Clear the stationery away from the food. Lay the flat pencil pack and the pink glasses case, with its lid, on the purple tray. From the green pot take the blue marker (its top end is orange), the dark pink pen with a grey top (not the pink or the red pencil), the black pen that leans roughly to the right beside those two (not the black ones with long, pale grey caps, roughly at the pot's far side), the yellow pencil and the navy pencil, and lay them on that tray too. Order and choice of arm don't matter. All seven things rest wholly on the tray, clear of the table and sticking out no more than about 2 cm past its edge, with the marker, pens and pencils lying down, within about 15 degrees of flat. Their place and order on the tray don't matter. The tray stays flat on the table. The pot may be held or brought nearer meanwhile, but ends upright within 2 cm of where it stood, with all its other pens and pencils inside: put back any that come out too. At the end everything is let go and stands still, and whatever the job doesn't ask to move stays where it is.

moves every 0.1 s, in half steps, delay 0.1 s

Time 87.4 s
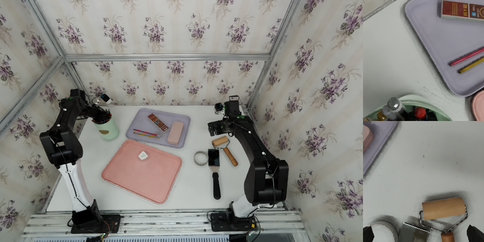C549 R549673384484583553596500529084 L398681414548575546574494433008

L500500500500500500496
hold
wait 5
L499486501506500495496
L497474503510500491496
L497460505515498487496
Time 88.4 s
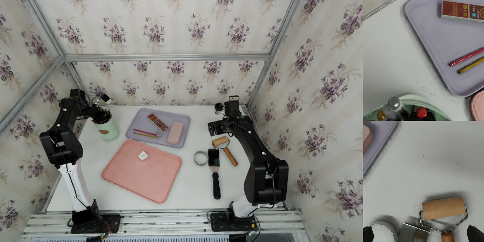C549 R549673384484583553596500529084 L398681414548575546574493433005

L499446508518496484496
L498430513519494486496
L500414516521492487496
L502392517520488490496
L503372521522486494496
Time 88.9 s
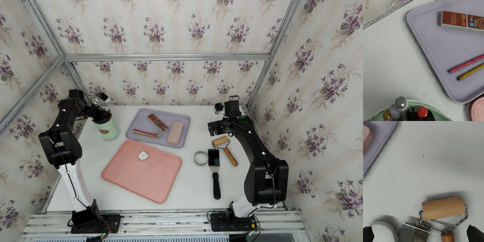C549 R549673384484583553596500529084 L398680415552570549575490435005

L503350524526482496496
L504342520524480497496
L502342511524476497496
L502340509527474497496
L500334500530472498496
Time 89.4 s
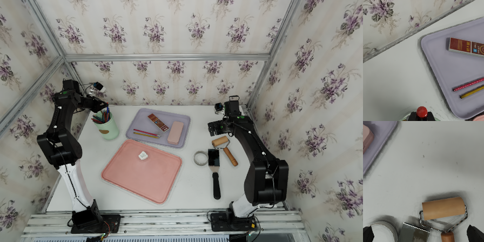C549 R549673384484583553596500529084 L397663420547564560581495442005

L493322498533470498496
L492352497528476499496
L489350491530476498496
L488352484529474496496
L488354484527474495496
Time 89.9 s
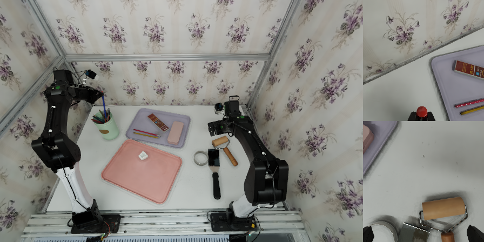C549 R549673384484583553596500529084 L396644421539557573588500453005

L488354481529476496496
L494380481526484499496
L498410483520490498496
L501432486516494500496
L501438489514494501496
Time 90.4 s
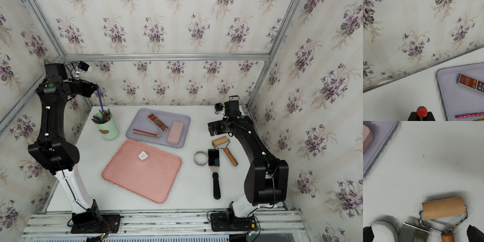C549 R549673384484583553596500529084 L394632420532551580592501462005

L501438489514496501496
L501438489514496501496
L503448489513498499496
L503466489508498501496
L503480495
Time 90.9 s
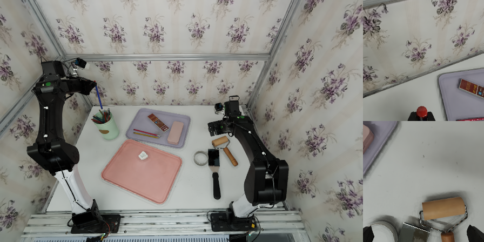C549 R549673384484583553596500529084 L394626419531547583593503464005

hold
L500514506
L498520507
L497518505
L497516505
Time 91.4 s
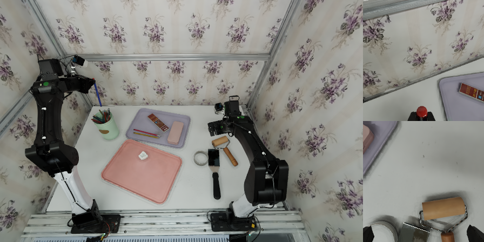C549 R549673384484583553596500529084 L395622418530545584593504464005

L497514505
L498512504
L498510504
L498508504
L498506504
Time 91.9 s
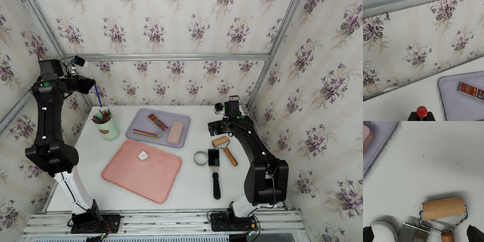C549 R549673384484583553596500529084 L395623418530546584593504464005

L498506504
L516508500501508510506
L534506496502516520500
L554506492505526530500
L567506486506530537500
L568504483505532541500
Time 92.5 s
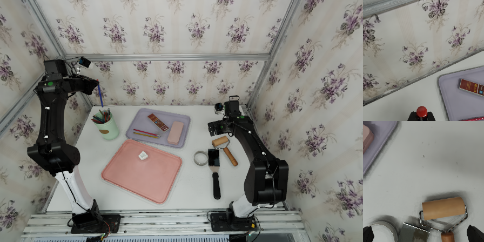C549 R549673384484583553596500529084 L400625419533547582590512457005

L565504477504532544500
L564498475507534544500
L562500477507534544500
L561508478506534546500
L562516480506534546500
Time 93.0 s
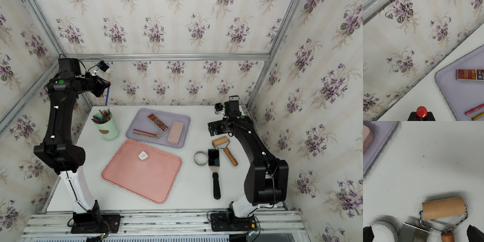C549 R549673384484583553596500529084 L414626417537552576573535441005

L561528478504532547500
L561536478503532546500
L558548478503532546500
L557548476506532546500
L550550475510530542500
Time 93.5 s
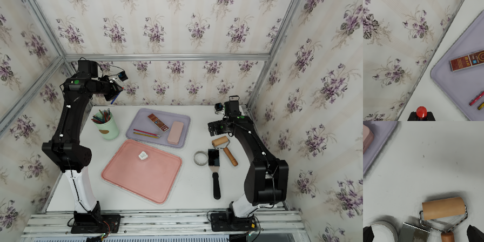C549 R549673384484583553596500529084 L427633415539560570549550429005

L545534476518528538500
L534512481521524530500
L530506489524522527500
L530514492523522525500
L533532489518522527500
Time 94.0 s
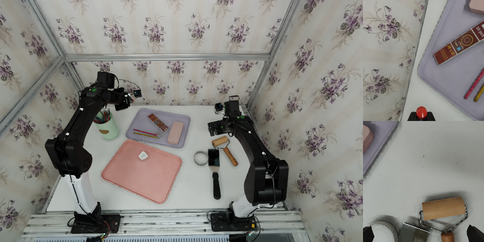C549 R549673384484583553596500529084 L437651412536570561521558421005

L526512493516516518500
L526510493517516517500
L526514493519516518500
L533532489517520522500
L527514492515516516500
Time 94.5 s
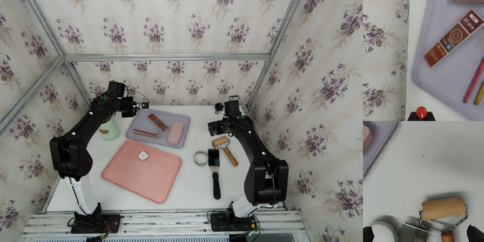C549 R549673384484583553596500529084 L443664410534573559504562421005

L529512493516516518500
L527520497516516518500
L533542492514518522500
L524526494510514518500
L529528496510516518500
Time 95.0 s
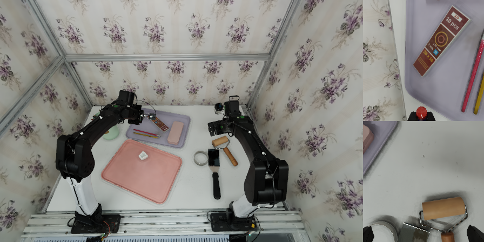C549 R549673384484583553596500529084 L450675408532575558487564424005

L528538502512516519500
L534566496507518523500
L523560496503514519500
L526562496503514519500
L524560497506516519500
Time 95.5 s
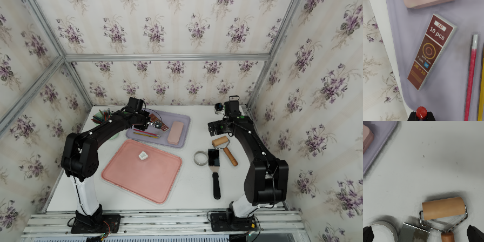C549 R549673384484583553596500529084 L456685407529576558472565429005

L530566498507516520500
L523578499505512517500
L517580498503510513500
L507572502504506507500
L501564504504504504500
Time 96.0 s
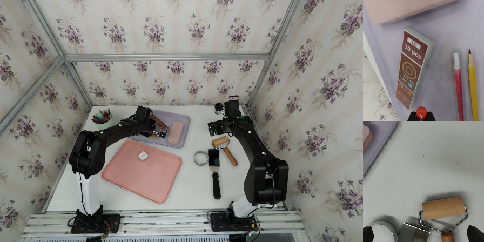C549 R549673384484583553596500529084 L461699406527578557460562433005

L506554510
L513548515
L517542519
L520538520
L516524512
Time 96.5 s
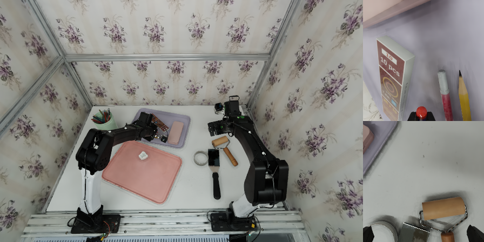C549 R549673384484583553596500529084 L461709408526577558458563435005

L512514505
L507504499
L506502498
L506502498496500498518
L506504498496500498518
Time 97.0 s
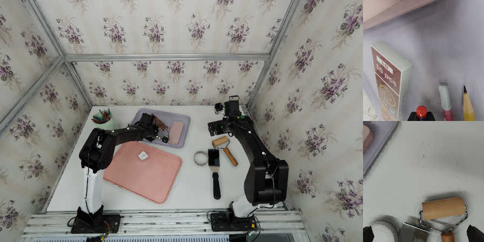C549 R549673384484583553596500529084 L463712409525577559458564436005

L506502498496500498512
L504500499
L503498497
L501498499
L499478493
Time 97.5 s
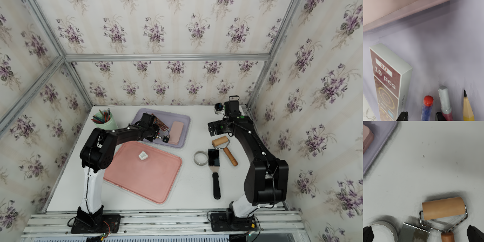C549 R549673384484583553596500529084 L463713409526577558458563434022

L496454490
L492420485
L493384483
L494370487509500498500
L495376491510500496500
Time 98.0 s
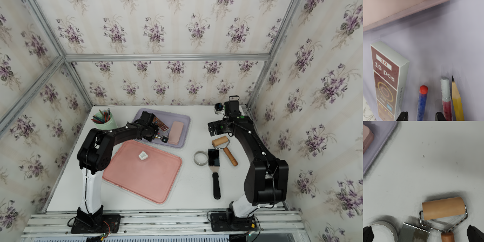C549 R549673384484583553596500529084 L462707406525580555457560432022

L495420491
L495460488
L495478491
L498476494
L497474497
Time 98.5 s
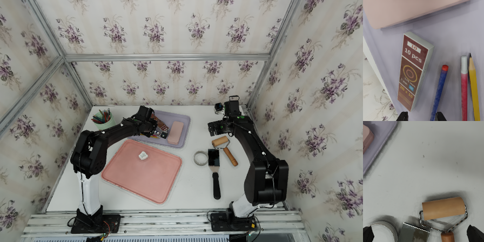C549 R549673384484583553596500529084 L462698406525579556458561433022

L499472499
L499472499
L499476499
L499486499
hold
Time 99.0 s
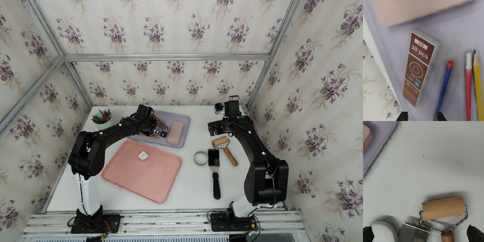C549 R549673384484583553596500529084 L462694405526577558458563434022

L499510499
L499512499
L497510500
L497510500
L499510499
L499510499
L497508500
L500504503
L500502503
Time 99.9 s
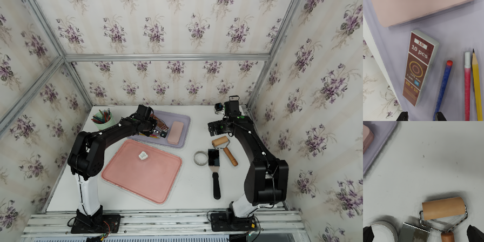C549 R549673384484583553596500529084 L462694405526577558458563434022

L500502503
L480490507503488495500
L461478510506478489500
L440464513511466482500
L425442518517458480500
L418420528523452474500
L420412531527452473500
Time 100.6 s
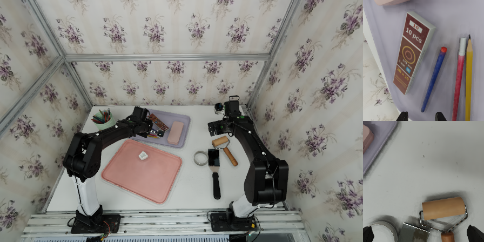C549 R549673384484583553596500529084 L454694405522575562471566430022

L423422528524452473500
L425430524524452473500
L429438523521450473500
L429440520523450472500
L435440520524450473500
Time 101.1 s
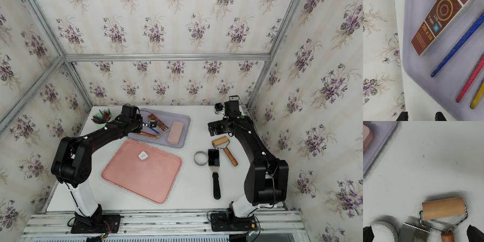C549 R549673384484583553596500529084 L442685408513566574497575433022

L435442517524450473500
L438444518526448472500
L440448516526448472500
L441452515527448473500
L441452515527448473500
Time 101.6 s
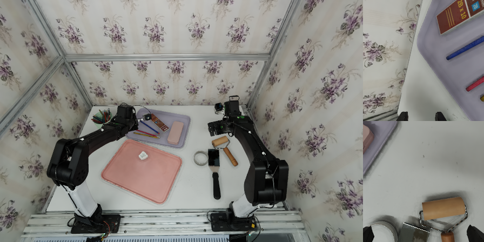C549 R549673384484583553596500529084 L432681411498557582528579445022

L444454512527446473500
L444454512527446473500
L446460511527446473500
L447464510527446473500
L448468511526446472500
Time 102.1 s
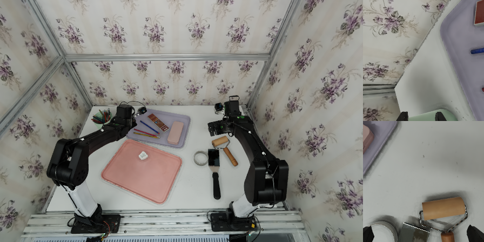C549 R549673384484583553596500529084 L424677412481550585552578466022

L450472513524446473500
L452474516524446473500
L454476514524446473500
L454480511523446474500
L451482508521446476500
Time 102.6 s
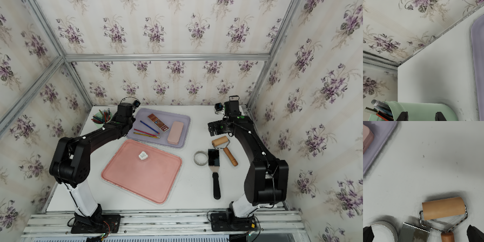C549 R549673384484583553596500529084 L417674414463544582570572493022

L451484508520446477500
L451486506520446477500
L450488504520446477500
L450490501517448477500
L456494499512458484500
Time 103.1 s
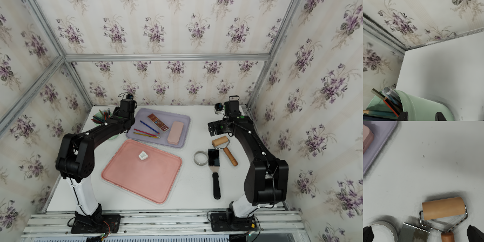C549 R549673384484583553596500529084 L412672416447542574577559522022

L458494495509462486500
L461498495509464489500
L460496498509464489500
L465498496506470492500
L463496495506470492500
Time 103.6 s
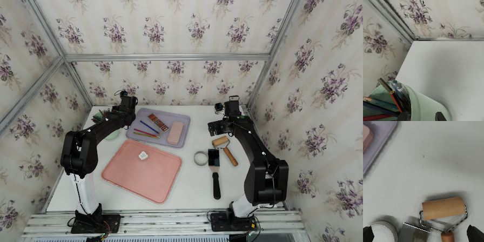C549 R549673384484583553596500529084 L408671417439543566577550539022

L463496495506470492500
L468496497506472495500
L472498495503478497500
L478500493501484501500
L482500495500488503500
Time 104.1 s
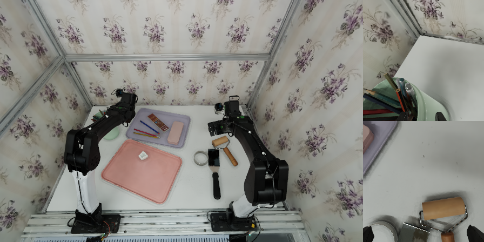C549 R549673384484583553596500529084 L405671417434545560575543551022

L482498497501490504500
L483496499501492504500
L486496499501494504500
L489494499
L494496500
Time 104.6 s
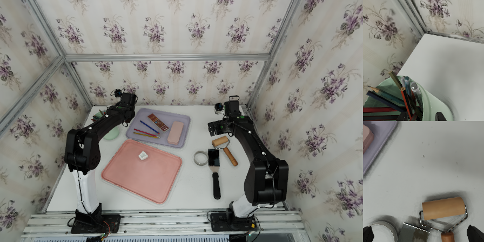C549 R549673384484583553596500529084 L403671416431544557572544554022

hold
hold
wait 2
L491506502507502493500
L481510503515504487500
L482512500515504487500
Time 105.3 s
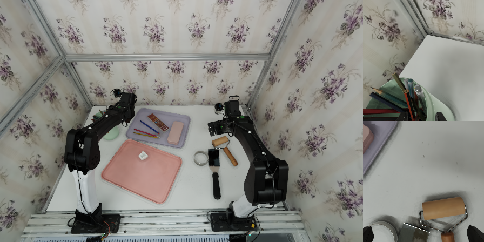C549 R549673384484583553596500529084 L401671416430543557571543555022

L484504503511506488500
L497480511515508490500
L499476511513508491500
L499480508510508494500
L497484505506506495500
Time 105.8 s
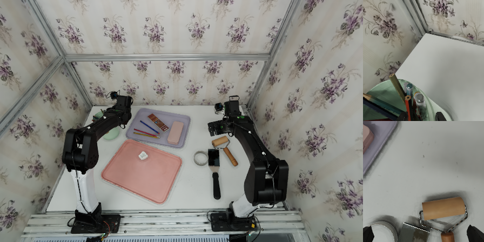C549 R549673384484583553596500529084 L397675418432544558573537557022

L497488505504506496500
L495492507503506497500
L498492507503506497500
L502492506503506497500
L505494503503506497500
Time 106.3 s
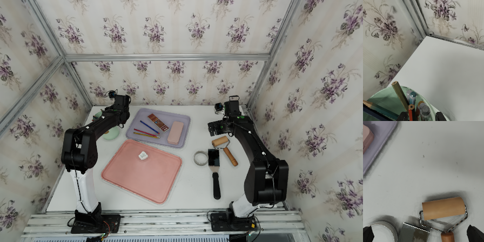C549 R549673384484583553596500529084 L395675419432543559573536558022

L508494503502506496500
L507496502502506496500
L506496500500506497500
L504494499
L500494497
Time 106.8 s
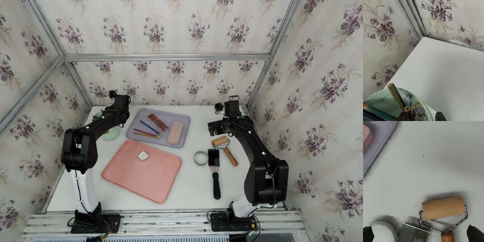C549 R549673384484583553596500529084 L396675420434544561575535556022

L499492496
L499490496
L497488497
L499490499
L499496499
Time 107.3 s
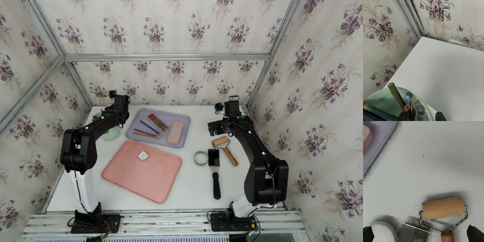C549 R549673384484583553596500529084 L396674419434544561575535556022

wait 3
L498504504
L494506508
L495504507
L497504508
L501506507
L502506509
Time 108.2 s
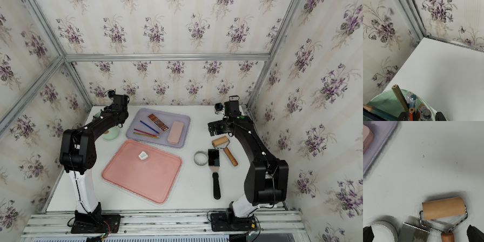C549 R549673384484583553596500529084 L395674419434544561575535556022

L502506509500500500478
L502506509500500500478
L502506509500500500493
L502504509
L502506506
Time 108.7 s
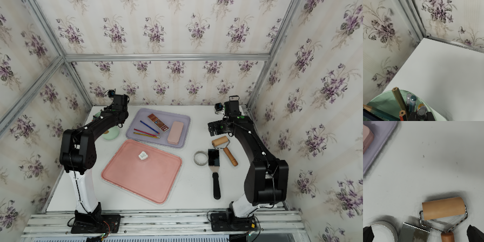C549 R549673384484583553596500529084 L395674420434544561575534556005

L501508504
L501510501
L501506501
hold
hold
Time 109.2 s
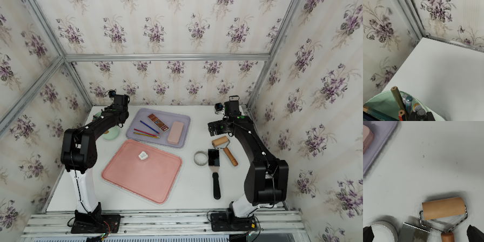C549 R549673384484583553596500529084 L395675420434544561575535556005

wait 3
L501484504503500500496
L502468509504500499496
L502456511504500499496
L504454510504500499496
L504458510
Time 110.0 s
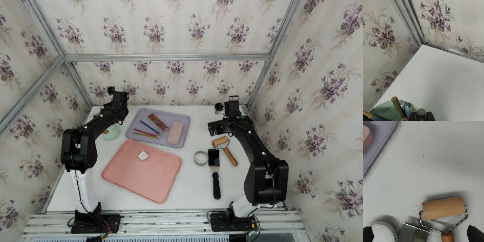C549 R549673384484583553596500529084 L396668423434542563575532558005

L505462509
L506454513499502501496
L508448512
L511440509501502504496
L515436508502502506496
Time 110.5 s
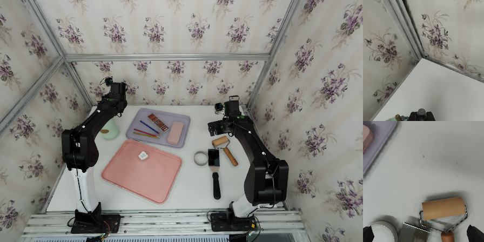C549 R549673384484583553596500529084 L396656427435539565576528559005

L518432500506504510496
L524426497509506513496
L530416489513506515496
L532388482523506514496
L534366472530506513496
